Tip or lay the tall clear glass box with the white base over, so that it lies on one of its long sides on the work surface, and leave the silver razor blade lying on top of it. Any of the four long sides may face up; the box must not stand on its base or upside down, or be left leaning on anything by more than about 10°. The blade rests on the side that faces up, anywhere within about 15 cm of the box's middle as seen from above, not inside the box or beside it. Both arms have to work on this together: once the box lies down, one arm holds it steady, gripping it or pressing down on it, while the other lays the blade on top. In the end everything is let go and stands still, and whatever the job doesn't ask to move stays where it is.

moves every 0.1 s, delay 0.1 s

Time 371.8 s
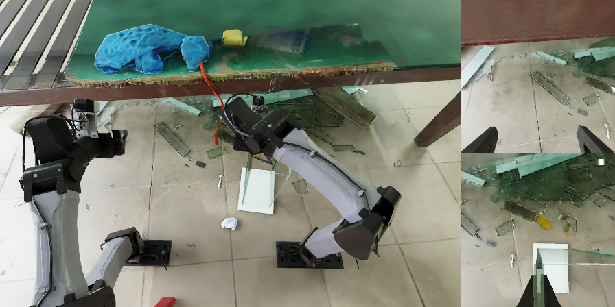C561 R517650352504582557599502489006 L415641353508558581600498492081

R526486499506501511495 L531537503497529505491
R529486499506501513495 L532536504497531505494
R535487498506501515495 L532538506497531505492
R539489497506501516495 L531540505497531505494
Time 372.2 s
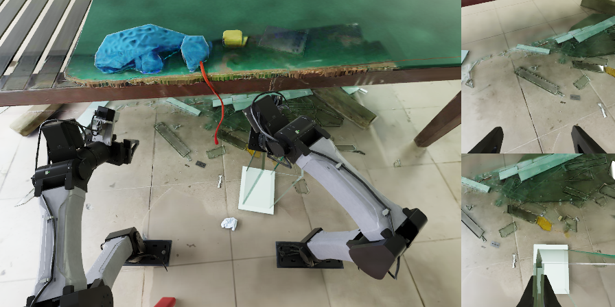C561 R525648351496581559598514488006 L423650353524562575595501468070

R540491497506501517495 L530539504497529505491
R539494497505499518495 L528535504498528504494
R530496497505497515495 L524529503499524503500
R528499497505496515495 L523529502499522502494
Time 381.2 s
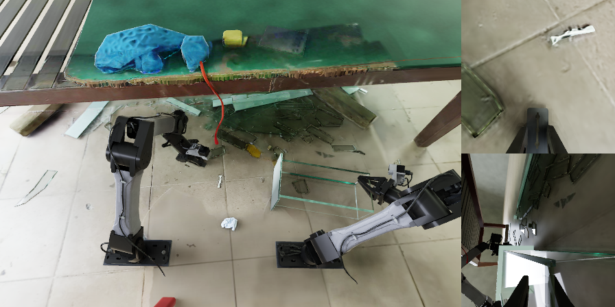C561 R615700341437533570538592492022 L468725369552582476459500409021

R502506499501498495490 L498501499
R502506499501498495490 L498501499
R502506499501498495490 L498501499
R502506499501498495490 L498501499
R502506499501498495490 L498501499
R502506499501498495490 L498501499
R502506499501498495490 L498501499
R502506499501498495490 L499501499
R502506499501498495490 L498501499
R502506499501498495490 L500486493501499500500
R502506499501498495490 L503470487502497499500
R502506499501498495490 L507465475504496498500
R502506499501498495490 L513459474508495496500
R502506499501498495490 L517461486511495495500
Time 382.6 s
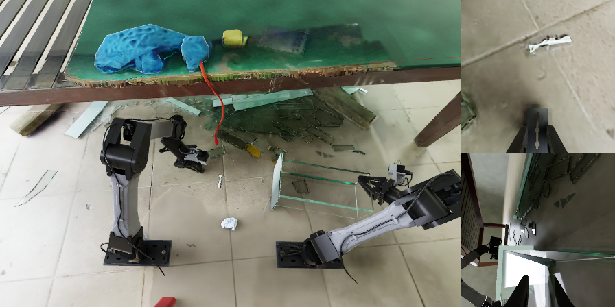C561 R615700341437533570539592492023 L467723359552581474462495408021

R502506499501498495490 L521464489512495493500
R502506499501498495490 L523469488511494493500
R502506499501498495490 L521472486509495493500
R502506499501498495490 L525470486509495493500
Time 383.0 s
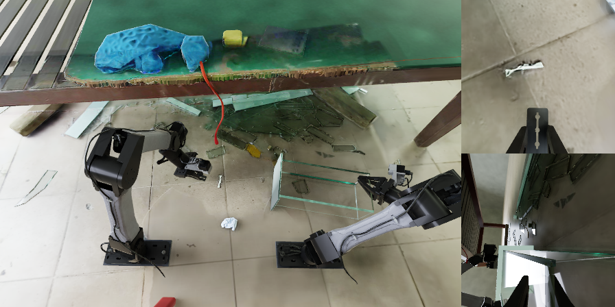C561 R615700341437533570539592492023 L470717349553582480466499406021

R502506499501498495490 L528470487509494493500
R502506499501498495490 L527472487508494493500
R502505499501498495490 L531471486507494494500
R502505499501498495490 L533471488506493496500
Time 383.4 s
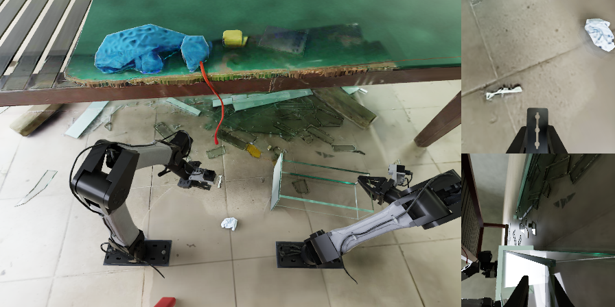C561 R615700341437533570539592492023 L476713337555582483470501405021

R502505499501498495490 L533472488506493497500
R502505499501498495490 L535471490505492498500
R502505499501498495490 L536470492505491499500
R502506499501498495490 L538469493505490500500
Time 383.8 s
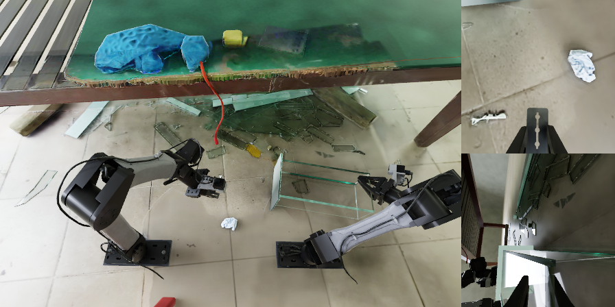C561 R615700341437533570539592492023 L484710329554583484472499404021

R502505499501498495490 L540466494505489500500
R502505499501498495490 L542463498505488499500
R502505499501498495490 L545459503505487498500
R502506499501498495490 L539459510506489496500
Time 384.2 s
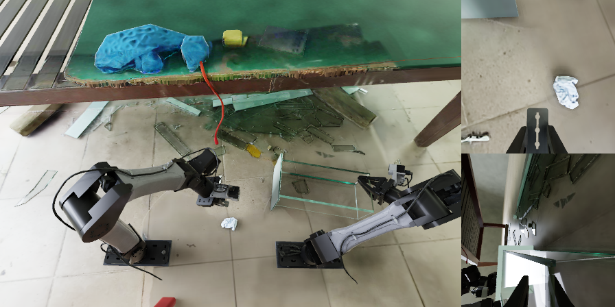C561 R615700341437533570539592492023 L493707321549586485477496403021

R502505499501498495490 L546452508506487496500
R502505499501498495490 L553448502505486497500
R502505499501498495490 L565440500505484497500
R502505499501498495490 L568440501503482497500
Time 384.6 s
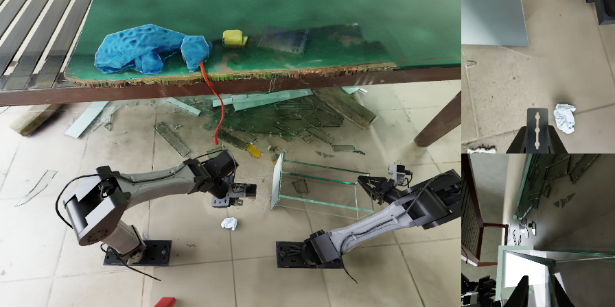C561 R615700341437533570539592492023 L510695318551586492486499401021

R502505499501498495490 L557453509501481498500
R502505499501498495490 L546463514501481499500
R502505499501498495490 L540466515501482499500
R502505500501498495490 L529470514502486498500
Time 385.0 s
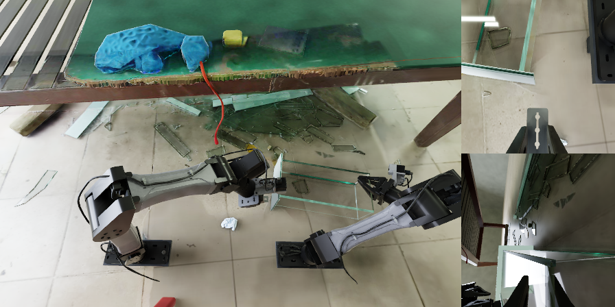C561 R615700341437533570539592492023 L526686319552586498500498400021

R502505500501498495490 L533470516503488496500
R502505499501498495490 L535472521503488496500
R502505499501498495490 L544472526503487495500
R502505499501498495490 L536474521503489495500
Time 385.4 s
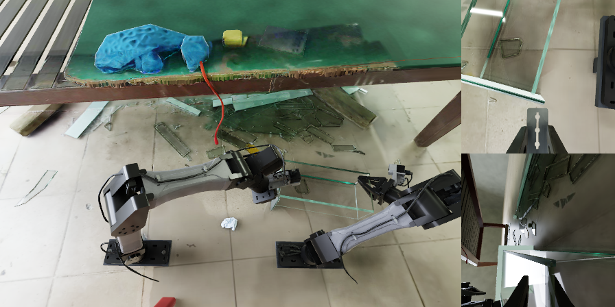C561 R615700341437533570539592492023 L535683322551586503511497401021

R502505499501498495490 L534479521504489495500
R502505499501498495490 L535483523504489496500
R502505500501498495490 L543485528504488495500
R502505499501498495490 L534486523504490495500
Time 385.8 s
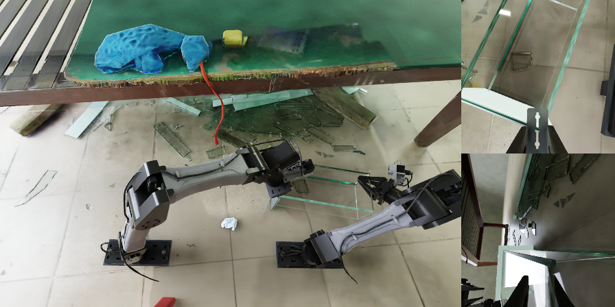C561 R615700341437533570539592492023 L547683329551586508522496403021

R502505499501498495490 L532492521504491496500
R502505499501498495490 L532495519505491496500
R502505499501498495490 L538496520506491495500
R502505499501498495490 L532497517505491496500
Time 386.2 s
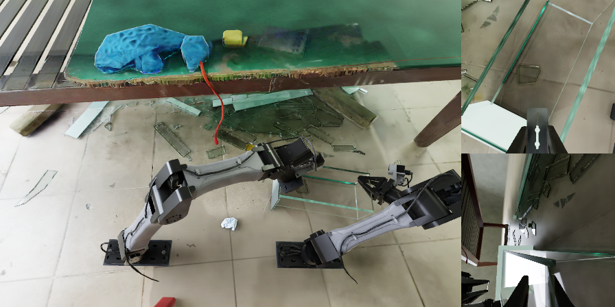C561 R615700341437533570539592492023 L554687333550586512529496404021

R502505500501498495490 L525496513505493496500
R502505499501498495490 L520494511505494496500
R502505499501498495490 L517492510505495495500
R502505499501498495490 L516487509506497494500
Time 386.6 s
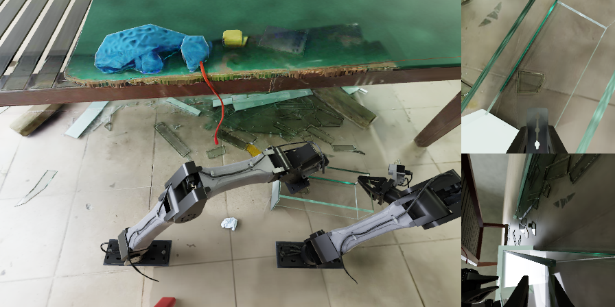C561 R615700341437533570539592492023 L559694335547587515535497406021

R502505500501498495490 L515487509506498494500
R502505499501498495490 L515486509506498493500
R502505499501498495490 L516488508506498493500
R502505499501498495490 L516491508506499493500
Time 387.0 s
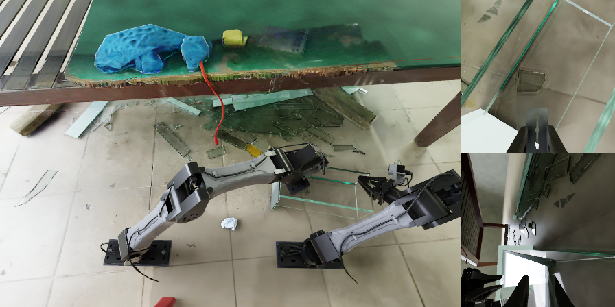C561 R615700341437533570539592492023 L559695335546587515536497407021

R502505499501498495490 L515494508506499493500
R502505499501498495490 L514496508506499494500
R502505500501498495490 L513495507505499495500
R502505499501498495490 L511494506505499496500
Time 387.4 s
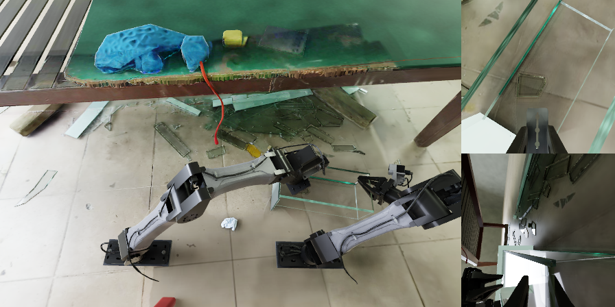C561 R615700341437533570539592492023 L560695336548586516536497407021

R502505499501498495490 L511494506505499496500
R502505500501498495490 L510494506505499496500
R502505499501498495490 L510494506505499496500
R502505499501498495490 L510494506505499496500
R502505500501498495490 L509494505504499496500
R502505499501498495490 L507494504503499497500
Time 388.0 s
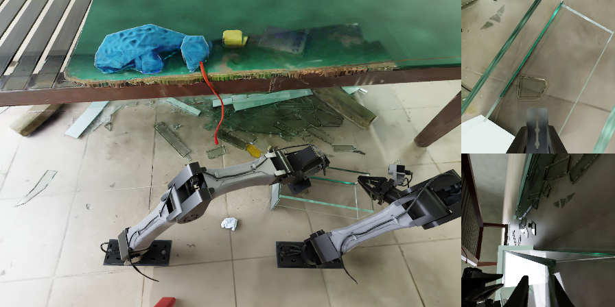C561 R615700341437533570539592492023 L562695337549585518536499407021

R502505499501499495490 L505494504502500497500
R502505500501499495490 L504494503
R502505499501499495490 L503495502
R502505499501498495490 L501495501
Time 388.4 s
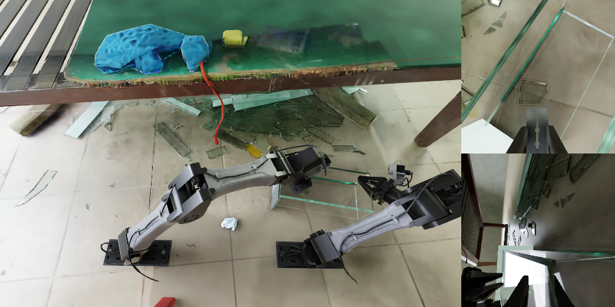C561 R615700341437533570539592492023 L563695337551584520537500407021

R502505499501499495490 L501496501
R502505500501499496490 L500497501
R502506500501499496490 L500497500
R502506500501499496490 L500497501
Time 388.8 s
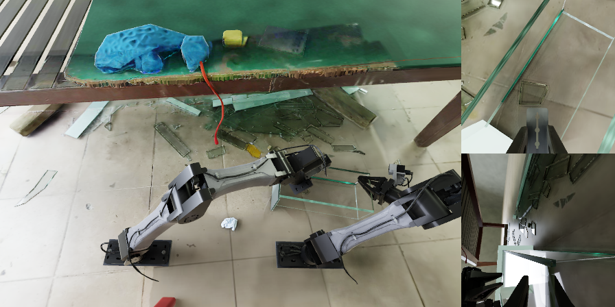C561 R615700341437533570539592492023 L563695337551584520537500407021

R502506500501499496490 L500497500
R502506500501499496490 L500497500
R502506500501499496490 L500497500
R502506500501499496490 L500497500
R502506500501499496490 L500497499
R502506500501499496490 L501497499
R502506500501499496490 L500498499
R502506500501499496490 L500498500
R503506500501499496490 L500498500500500500517
R503506500501499496490 L500498499500500500517
R503506500501499496490 L501498499500500500511
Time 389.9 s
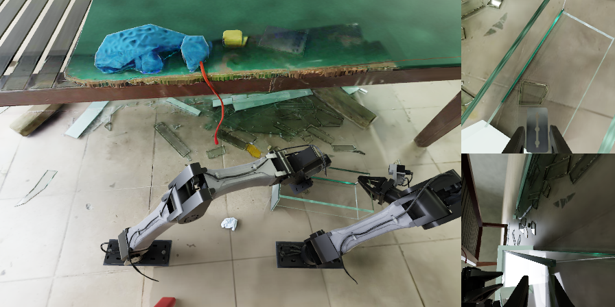C561 R615700341437533570539592492023 L563695337551584520537500407037

R503506500501499496490 L500498500
R503506500501499496490 L500498500
R503506500501499496490 L500498500
R503506500501499496490 L500487500
R503506500501499496490 L500477500
R502506500501499496490 L498469499
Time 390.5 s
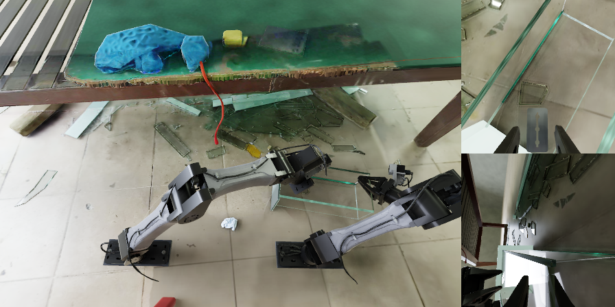C561 R615700341437533570540592492023 L564693337552583520537500407037

R503506500501499496490 L493469498
R503506500501499496540 L480473493498500504500
R503506500501498496540 L470473489498500504500
R497497501497503508524 L462470484498500503500
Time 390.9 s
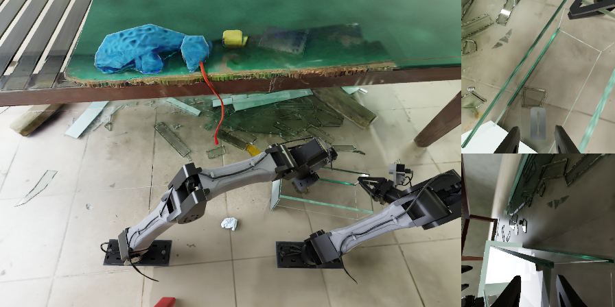C561 R618703341439541568557582501050 L564684338553582521537500407037

R488491501493509525500 L459464482
R494486500491511526500 L459462483
R502482499491511525500 L460466483
R511475498490512522500 L470481487
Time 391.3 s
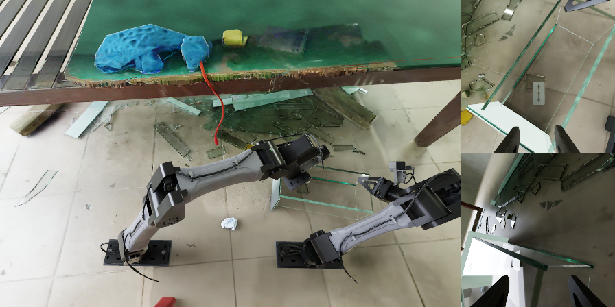C561 R620704341441546566566575507064 L553674334553582521537500407037

R516470498490514521500 L480493491499500503500
R512468499492517525500 L488502495499500504500
R505465500493518528500 L489507495498500505500
R498462503495519530500 L489506495498500504500
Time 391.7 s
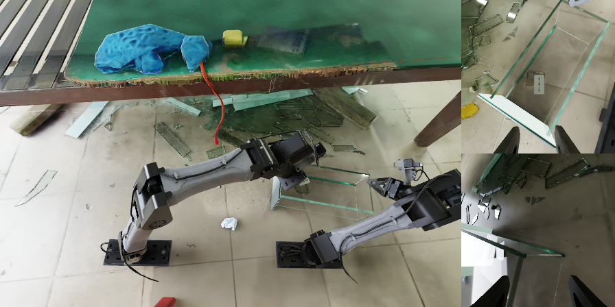C561 R630703338448560560579561507064 L550669332554582521537500407037

R492460505496520533500 L490506496498500503500
R484456507498521537500 L491505496499500503500
R479453509499521539500 L494499497
R478452510500521540500 L497493498
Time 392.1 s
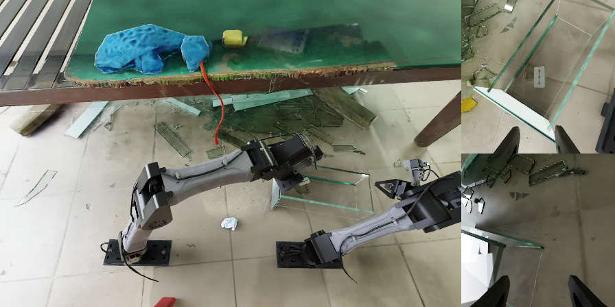C561 R636704337454567558585553506064 L547672331550584520537500407037

R477450510500522540500 L499492499
R476449510500522541500 L500494500
R473450509500522542500
R470451510501522543500
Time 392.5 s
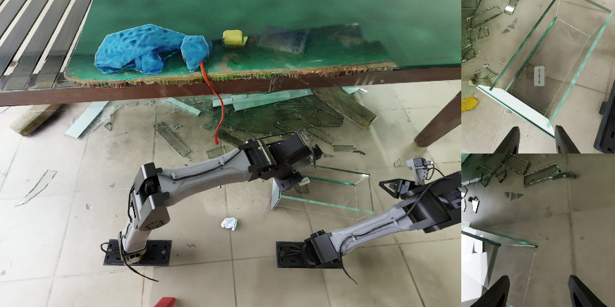C561 R640702337457569558587549506064 L547670331551584520537500407037

R467453509501522544500 L501502500
R465453509501522545500 L501502500
R465453510501522545500 L501502500
R464453510501522545500 L501502500
R464453510501522545500 L501502500
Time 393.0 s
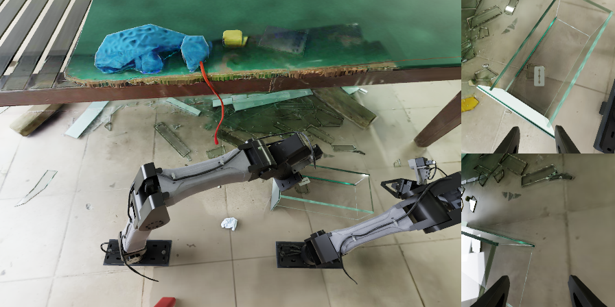C561 R641702336458570558587548506064 L547670331551584520537500407037

R464453510502521545500
R465455511502520543500
R466458511502519541500
R467463511502517538500
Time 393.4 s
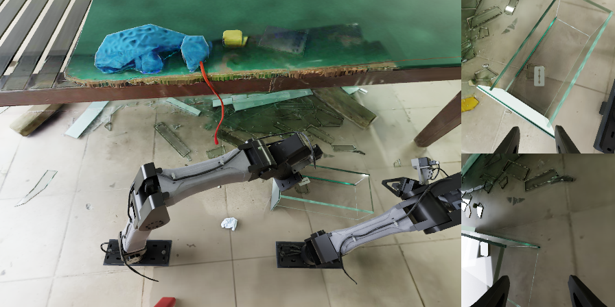C561 R639699337455566560583556501064 L547670331551584520537500407037

R470466509502514534500
R473470508502512531500
R476474506501510527500
R479478505501508522500
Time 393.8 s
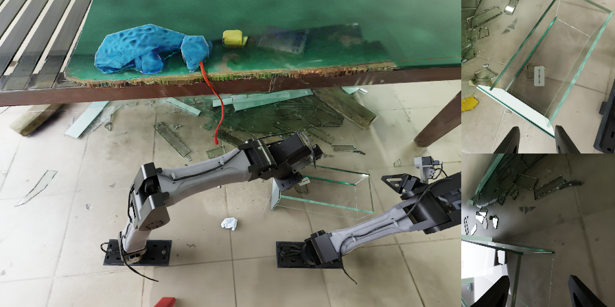C561 R636695338452560564576565496064 L547670331551584520537500407037

R483482503501506518500
R485486502501503514500
R487490500500501511500
R490494499500500507500
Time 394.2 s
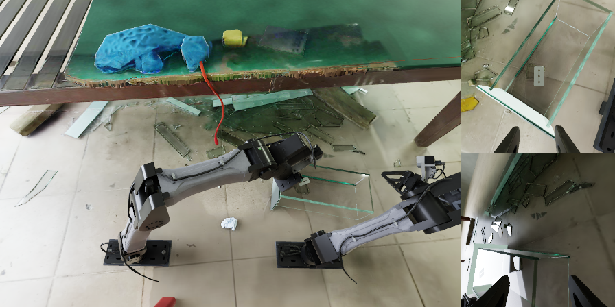C561 R634691339449553568566574493064 L547670331551584520537500407037

R493497499499500504500
R496500499
R498501499
R498501498
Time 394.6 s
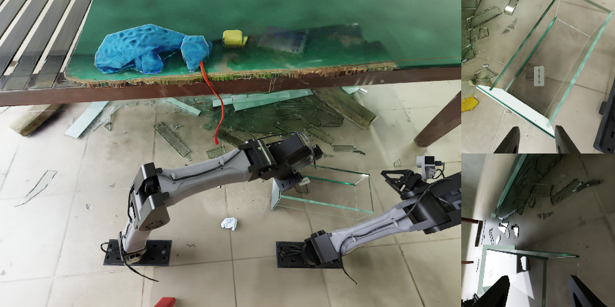C561 R632690339447550568562578492064 L547670331551584520537500407037

R499502499
R499502499
R499502499
R500502499
hold
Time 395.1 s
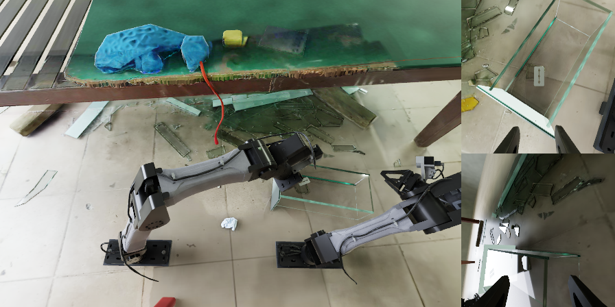C561 R632690339446550568562578492064 L547670331551584520537500407037

hold
hold
hold
hold
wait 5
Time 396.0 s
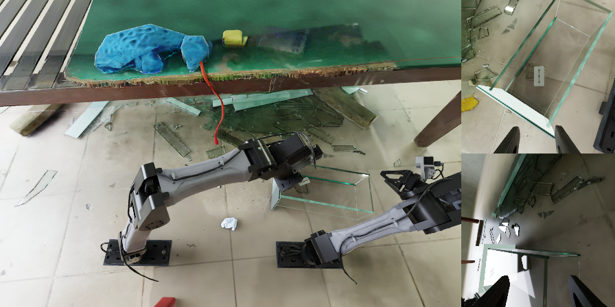C561 R631690339446550568562578492064 L547670331551584520537500407037

hold
hold
hold
hold
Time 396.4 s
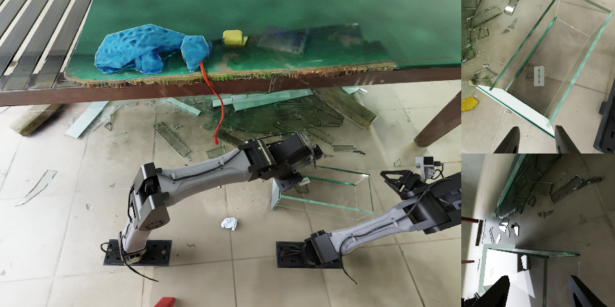C561 R632690339446550568562578492064 L547670331551584520537500407037

done
